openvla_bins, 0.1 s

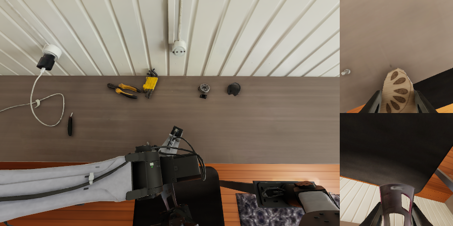R 17 372 508, -3 38 92, -94 30 -15, 39. L -13 158 485, 12 14 98, 90 40 -16, 48. Camera 551, 0 -41 -91

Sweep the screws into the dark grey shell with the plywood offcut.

127 130 121 127 127 128 0 121 125 127 128 128 128 117
